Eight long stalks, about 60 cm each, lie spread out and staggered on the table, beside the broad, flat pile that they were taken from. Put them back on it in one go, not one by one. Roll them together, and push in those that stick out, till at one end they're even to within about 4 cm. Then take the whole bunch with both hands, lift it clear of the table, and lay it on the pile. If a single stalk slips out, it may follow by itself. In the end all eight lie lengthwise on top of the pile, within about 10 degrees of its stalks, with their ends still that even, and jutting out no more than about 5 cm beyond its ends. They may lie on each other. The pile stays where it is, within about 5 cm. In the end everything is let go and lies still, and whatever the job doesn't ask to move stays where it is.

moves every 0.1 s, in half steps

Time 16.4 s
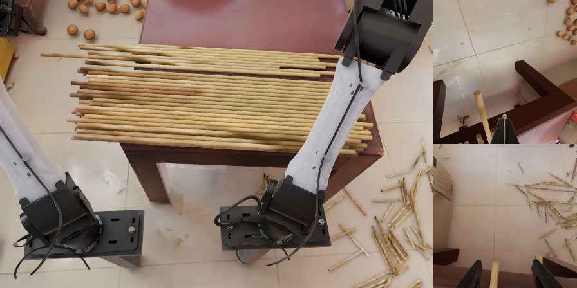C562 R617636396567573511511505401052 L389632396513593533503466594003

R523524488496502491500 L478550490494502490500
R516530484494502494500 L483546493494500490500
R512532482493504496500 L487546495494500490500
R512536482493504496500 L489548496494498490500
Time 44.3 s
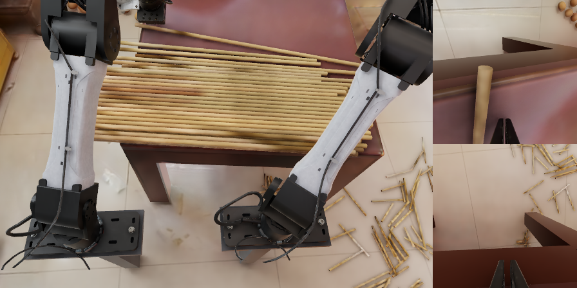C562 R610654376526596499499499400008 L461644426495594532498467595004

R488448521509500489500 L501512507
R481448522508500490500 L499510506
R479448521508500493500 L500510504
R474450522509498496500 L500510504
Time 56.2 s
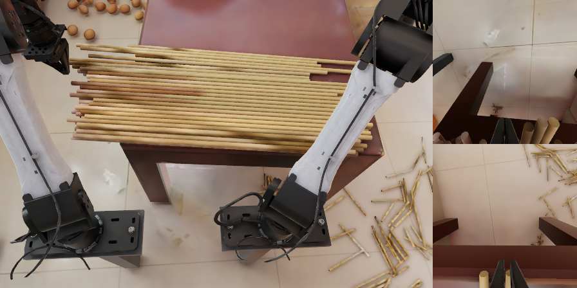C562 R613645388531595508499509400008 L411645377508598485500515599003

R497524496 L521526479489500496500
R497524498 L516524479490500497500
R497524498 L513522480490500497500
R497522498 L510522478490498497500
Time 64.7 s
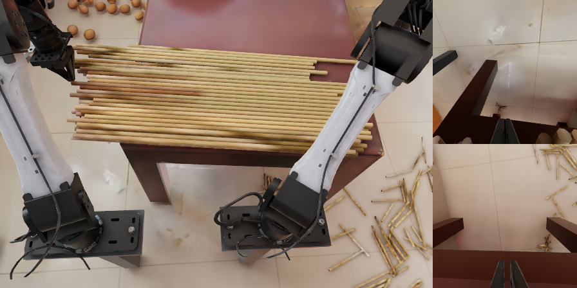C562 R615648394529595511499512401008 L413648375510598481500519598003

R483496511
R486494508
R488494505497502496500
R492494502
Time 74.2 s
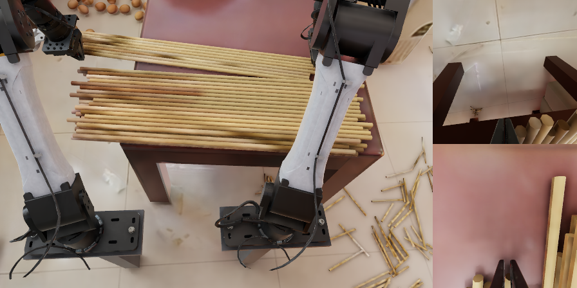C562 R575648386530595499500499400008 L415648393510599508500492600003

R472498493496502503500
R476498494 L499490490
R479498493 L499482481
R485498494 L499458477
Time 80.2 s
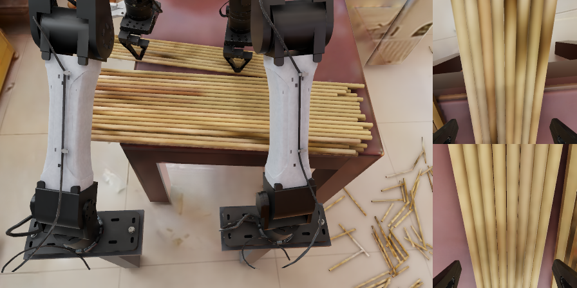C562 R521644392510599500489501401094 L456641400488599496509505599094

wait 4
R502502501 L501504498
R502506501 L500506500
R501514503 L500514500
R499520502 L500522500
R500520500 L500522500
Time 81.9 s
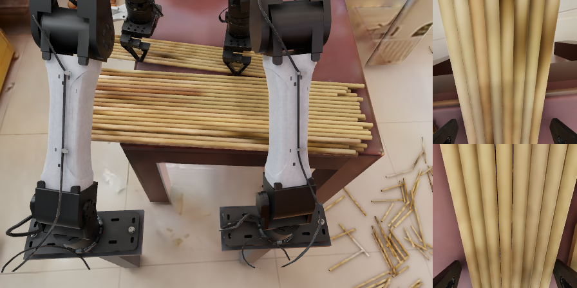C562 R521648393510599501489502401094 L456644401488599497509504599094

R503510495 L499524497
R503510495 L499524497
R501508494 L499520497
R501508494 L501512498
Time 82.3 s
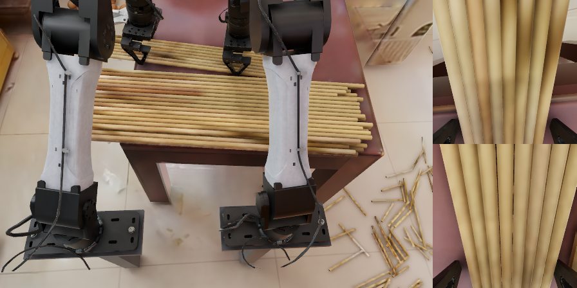C562 R521649393510599501489503401094 L456646401488599496509505599094

R501508494 L501506498
R501508494 L499506497
R501508494 L500506496
R502508492 L500506496
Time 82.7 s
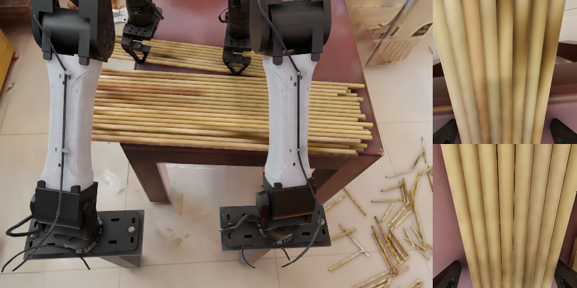C562 R521649393510599502489503401094 L456646401488599497509504599094

R502508492 L500504496
R502508492 L498504495
R502508492496500500494 L498504495497500501494
R501508494496500500494 L498504495497500501494
R501506494496500500487 L499504493496500500487
R499506493496500500487 L500504491496500500487
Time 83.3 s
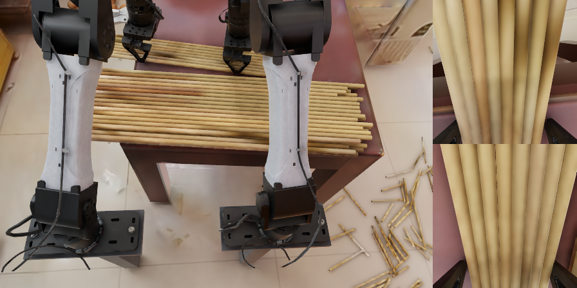C562 R521649393510599502489503401081 L456646402488599498509503599081

R499506493496500500487 L500504491496500500487
R499506493496500500487 L499504493496500500487
R501506494496500500487 L500504491496500500487
R501506494496500500487 L499504493496500500487
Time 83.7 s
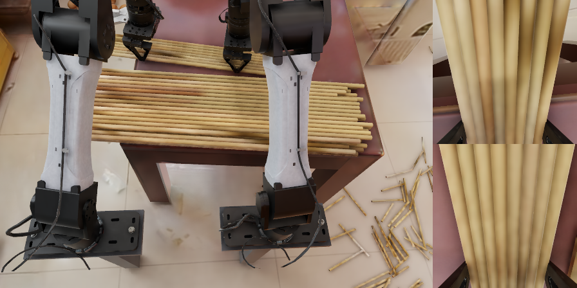C562 R521649394510599502489503401074 L456646402488599498509503600073

R499506493496500500494 L499504493496500500494
R499506493496500500494 L499504493496500500494
R501498498498500499494 L498494495496500500494
R502488501498500499504 L499486497496500500504
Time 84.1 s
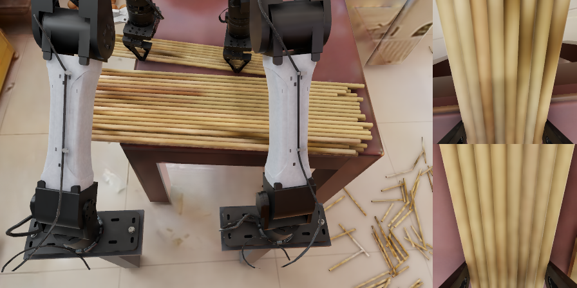C562 R521649394510599502489503401073 L456646402488599498509503600073

R502470508503498499500 L499466502500500500500
R501450514505498498500 L499446506505498498500
R500430516513498498500 L498426508512498500500
R499412522520496497500 L498408512517498498500
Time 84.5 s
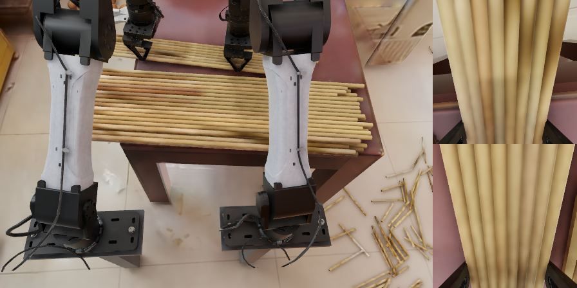C562 R522647393511599500489501401073 L457645401489599496509505599073

R499410522522498498500 L494402515521498500500
R498402524523498499500 L494392515523498499500
R498410524523498499500 L496400516521498500500
R498424520519498499500 L495416513518498501500
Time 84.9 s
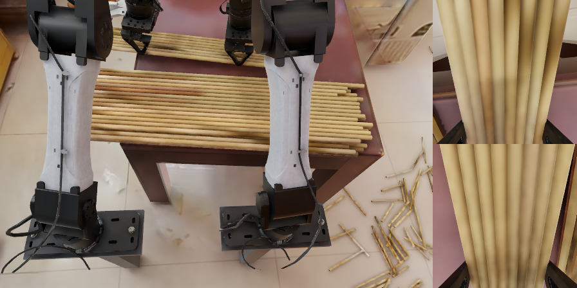C562 R522642394511599504490505401073 L457640402490599499508502600073

R497440517516498500500 L497430510515498502500
R497444517514498499500 L494436510513498501500
R497444517516498500500 L494436510513498501500
R497444517516498500500 L494436510513498501500
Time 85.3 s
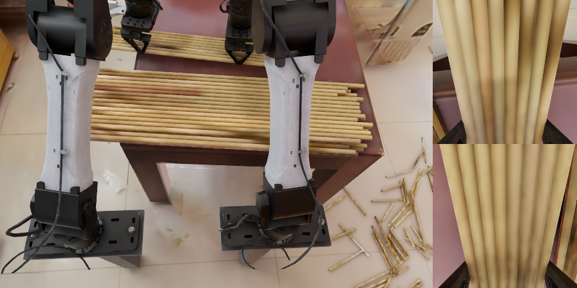C562 R522641394511599504490506401073 L457639401490599500508501600073

R497448517514500499500 L496438511513500501500
R498460515512500500500 L497452510512500500500
R499480511507500499500 L499474506506500501500
R498502503
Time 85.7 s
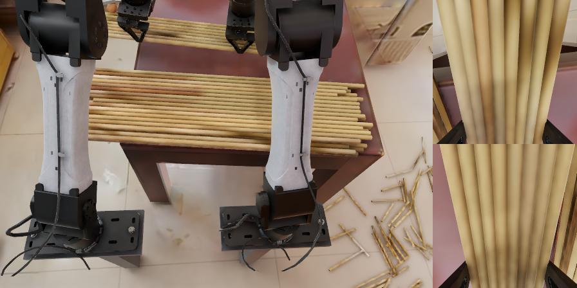C562 R522633396511599511491512401073 L456630403489599506507494600073

R498512499 L501508498
R498514499 L499510497
R500514500 L499510497
R500512500 L499508497
R500512500 L501508498
R500512500 L501508498
R500512500 L499508497
R500512500 L498508499
R500512500 L499508497
R501510498 L501508498
R501510498 L501508498
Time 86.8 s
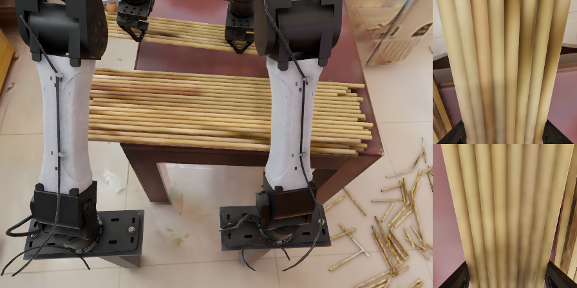C562 R521634396511599511491512401073 L456630403488599507508494600073

R503508499 L503508499
R503506499 L504508497
R503502499 L504506497
hold
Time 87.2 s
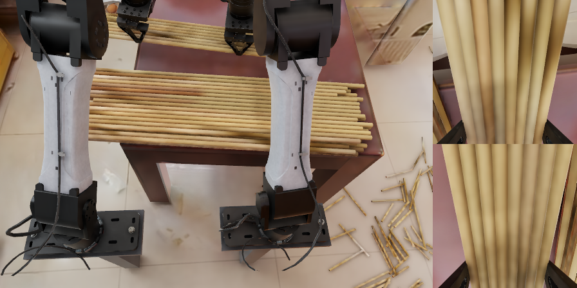C562 R521635396511599510491511401073 L456631403488599506508495600073

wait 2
R507490488500498500500 L508492486
R511482476497498501500 L512484475497498498500
R521470454497496501500 L519474449497496498500
R529450440499494502500 L526454432498494499500
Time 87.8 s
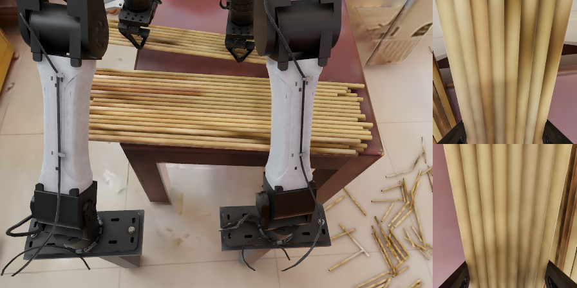C562 R522637391512599505491506401073 L457634398489599500508500600073

R524442454503494502500 L524446445503494499500
R525436459508492502500 L526440446507492499500
R525446452505492503500 L526450437505492498500
R521462454503492504500 L521466441503492499500
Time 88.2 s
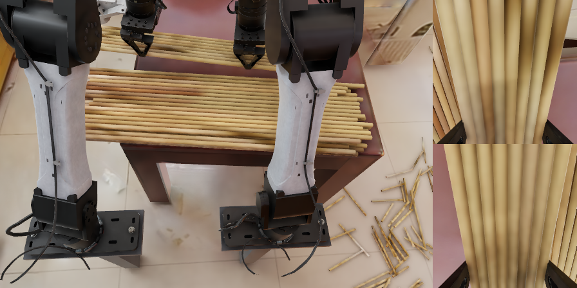C562 R526633383512599504492505400073 L461629390489599499507502600073

R525464452504492505500 L526468441503492499500
R526466448504492505500 L528472438504492500500
R521468454504494505500 L521474445504494500500
R523468455507492504500 L523476442505492498500
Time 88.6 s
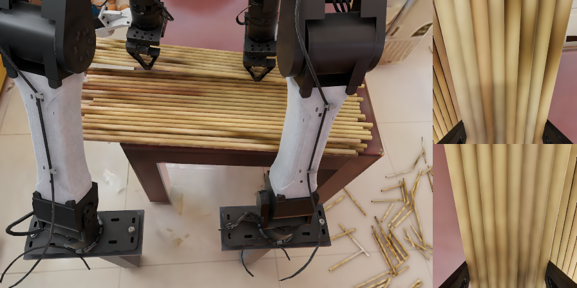C562 R531631373512599501494502400073 L465628378488599496505505600073

R525472452506492506500 L524480440507492499500
R521478459504494505500 L520484447504492500500
R523482455506492506500 L523488446504492500500
R523486455506494506500 L523494446506494501500
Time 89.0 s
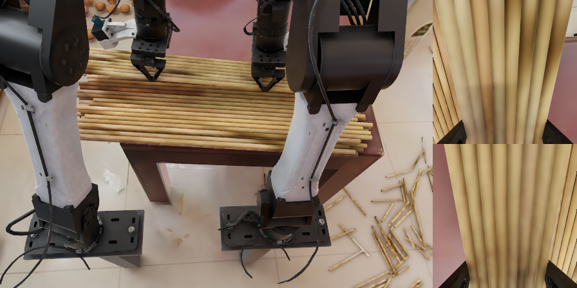C562 R534631366512599500495500400073 L469627370488599494503506600073

R519490458506494506500 L519498449504494500500
R517492466507494504500 L515502456507494499500
R513496477509494505500 L511506467509494500500
R512502475509496505500 L511512465507496499500
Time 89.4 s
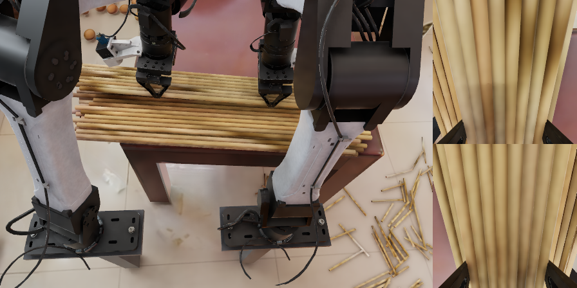C562 R537634356512599497497498400073 L472630360488599491502509600073

R509496484509498505500 L508506477507496499500
R506496494509498505500 L504506489509498500500
R503498504510498506500 L500508496509498500500
R503500504510498506500 L499508497509498500500
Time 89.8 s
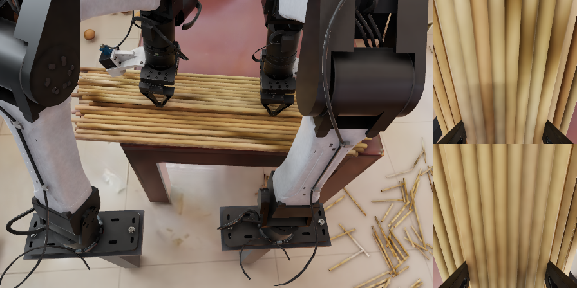C562 R538637354512599497497497400073 L473633357488599491501509600073

R502498505510498506500 L498508499509498500500
R500496509510498506500 L499506502509498500500
R499498511509498505500 L498508503509498500500
R499498511509498505500 L496508503508498502500
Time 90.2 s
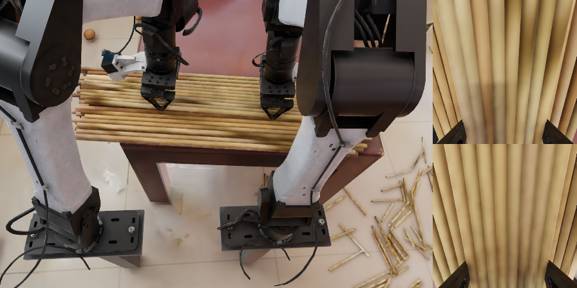C562 R539639353512599498497498400073 L473636357489599492501508600073

R500498509509498505500 L496508503508498502500
R498496508506498506500 L495504502506498501500
R498492508506498506500 L495500502506498501500
R498490508506498506500 L495498502505498503500
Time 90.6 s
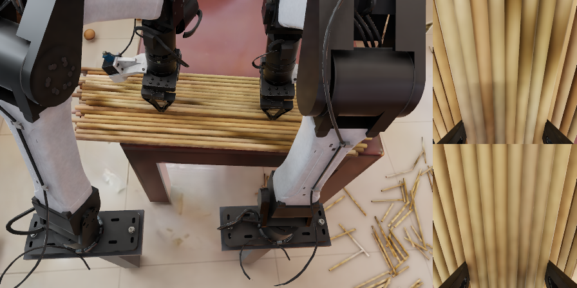C562 R539640354512599499497499400073 L474637357489599493501507600073

R498490508506498506500 L496498500
R499490506506498506500 L496498500
R497490505506498506500 L494498499
R495490504504498505500 L494496499
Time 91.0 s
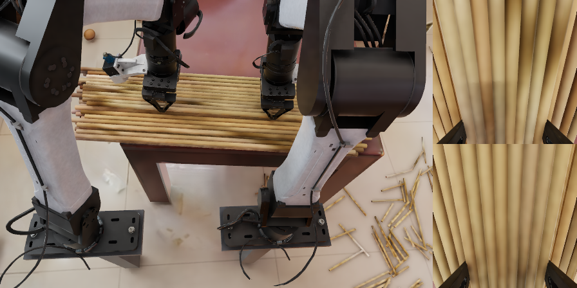C562 R539641354512599500498500400074 L474637357489599494501507600073

R496488503 L494496499
R496488503 L495496502
R496490503 L495498502
R497494501 L496500500
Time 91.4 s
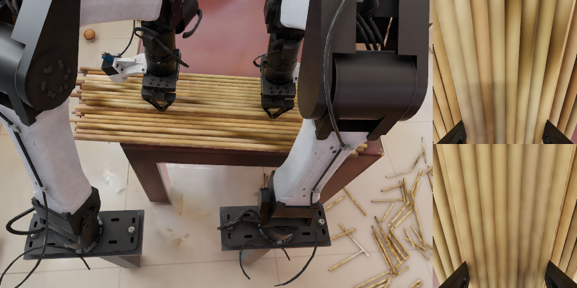C562 R539640354511599501498501400074 L474636357489599495500505600073

R497496501 L496502500
R497496501 L496502500
L496502500
L496502500
L496502500
L496502500
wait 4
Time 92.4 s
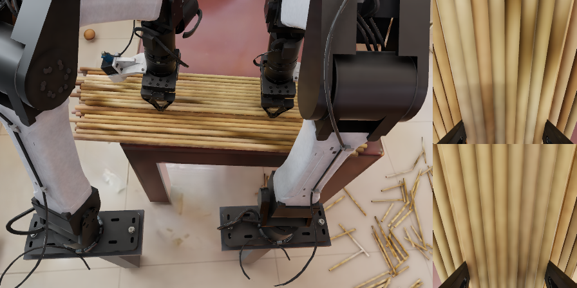C562 R539639355510600501498502400074 L473636357488599495500505600073

hold
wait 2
R503504499 L501506498
R503506499 L501510498
R503506499500500500522 L501510498498500499521
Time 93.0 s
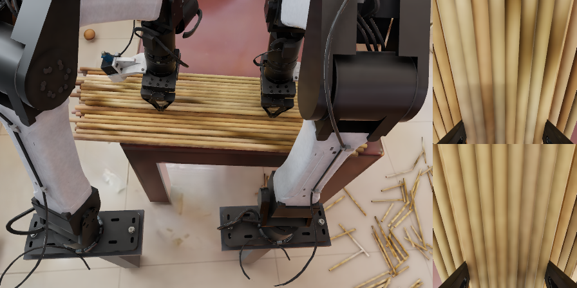C562 R538639355510600501498502400077 L473636357487599495501505600077

R503504499500500500522 L500510500498500499521
R503504499500500500514 L504508500499500497514
R503506499 L512506502499498493500
R504508497 L515506502500498491500
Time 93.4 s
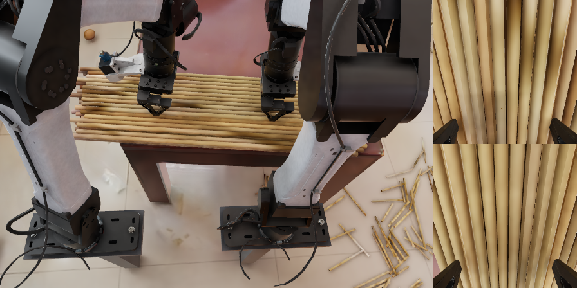C562 R538639355509600502498502400094 L471637357484599495502505600093

R502508497 L518504501499498490500
R500498496 L516496500499498490500
R501490494 L516484500499498490500
R500464491494500499500 L513458498498498492500
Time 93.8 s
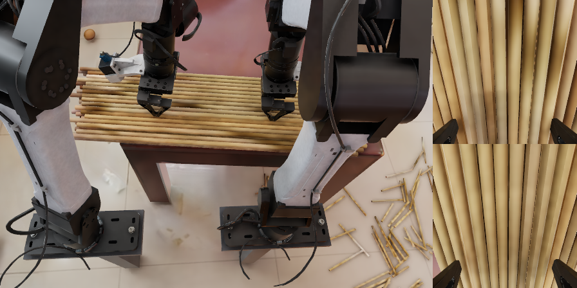C562 R539638355509600502498502400094 L471637356485599495502506600093

R501438487494500499500 L510432494497498494500
R507404488494498499500 L503396495
R515388481494498499500 L495372497
R542388478491496500500 L468362496503502495500
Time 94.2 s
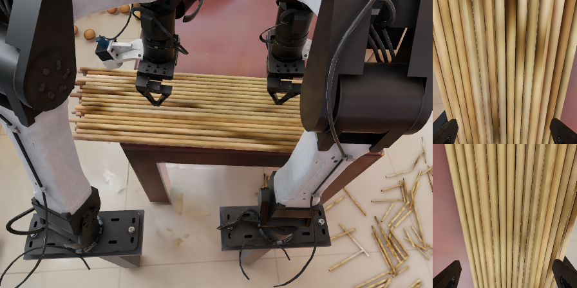C562 R540623357509599505497505400094 L472625358485599493502507600093

R567400473489494499500 L443364496503502495500
R578432470487494499500 L425396490
R571458471487492499500 L429428488
R555480476488490500500 L443452487499506497500
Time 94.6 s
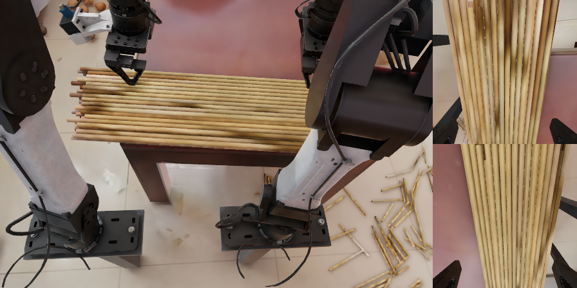C562 R553611356510599505495506400094 L461613358486599492500508600093

R544490483488490500500 L458458493502506497500
R534494489491490500500 L469458499507504495500
R528498495493492501500 L475458504510502494500
R524504495493494501500 L479460504512502495500
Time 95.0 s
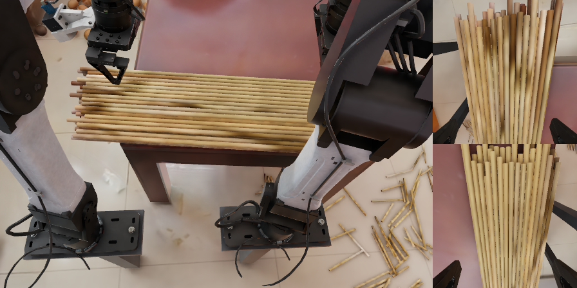C562 R559608355510599505497505400094 L455611357486599490502510599093

R522506498493496501500 L483464506512500495500
R519506499493498501500 L487466507512500495500
R518506501493498501500 L487466507512500495500
R519506499495498502500 L487466507512498495500
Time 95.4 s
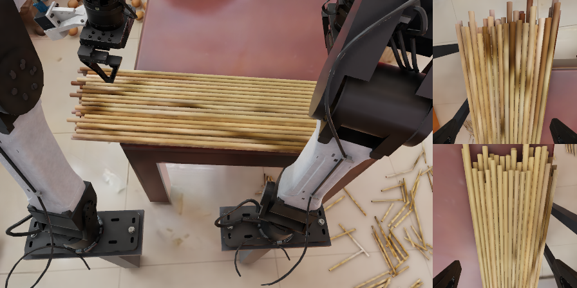C562 R562608355510599504497505400094 L453610357486599490502510599093

R519508499495498502500 L487466507512498495500
R512508500495498502500 L492468507512498495500
R503508502495498502500 L497468505512500495500
R499510502495498502500 L501468507512500495500
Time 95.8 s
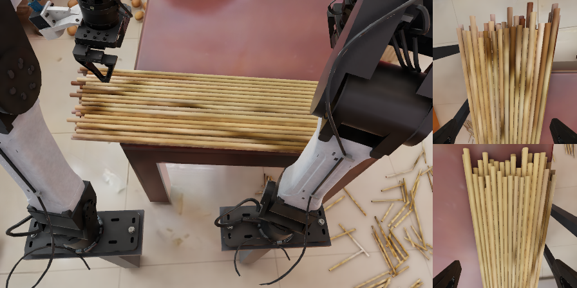C562 R564607355510599504497505400094 L451610357487599490501510599093

R499510502495498502500 L502468505512500495500
R499510502495498502500 L502468505512498495500
R499510502495498502500 L501468507512498495500
R500508500 L502472505511498497500
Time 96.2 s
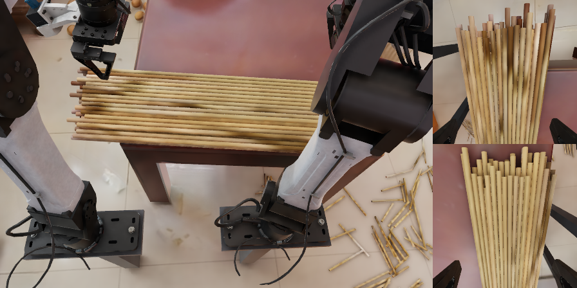C562 R564608355510599503497503400094 L451607358488599493501507600093

L503484504505500498500
hold
L502504501
L502504501
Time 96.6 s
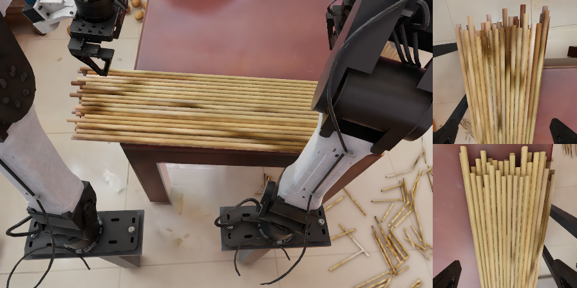C562 R564609355509600502497502400094 L451606358488599495501505600093

L501504503
L501504503
L501506503
L502506501
L502506501
L502506501
L499504502
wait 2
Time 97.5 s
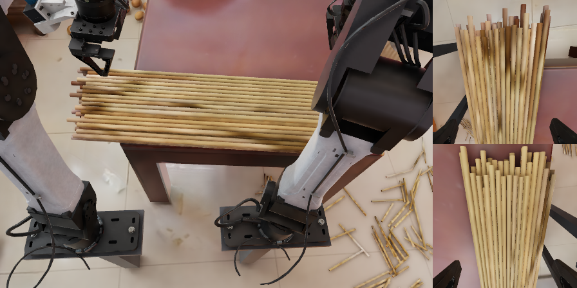C562 R564609355509600502497502400094 L451606358488599494501506600093

hold
hold
hold
hold
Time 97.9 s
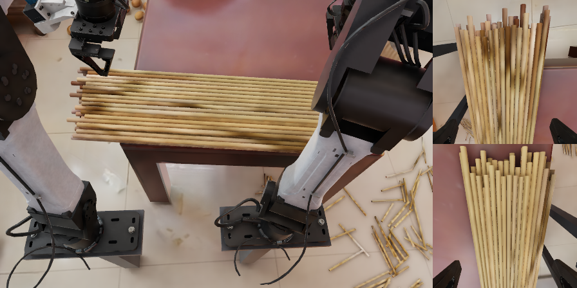C562 R564609355509600502497502400094 L451606358488599495501506600093

hold
hold
hold
hold
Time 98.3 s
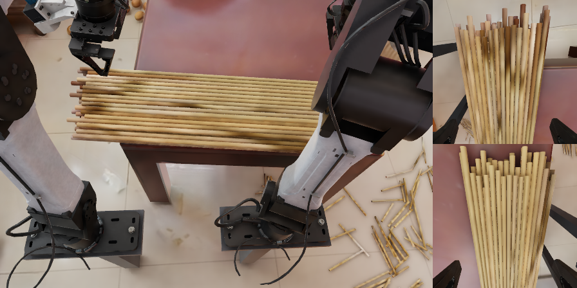C562 R564609355509600502497502400094 L451606358488599495501506600093

hold
hold
hold
hold
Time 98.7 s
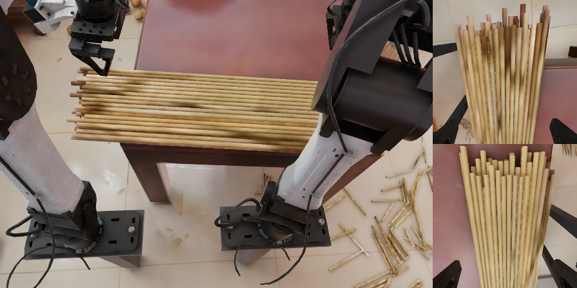C562 R564609355509600502497502400094 L451606358488599495501506600093

done
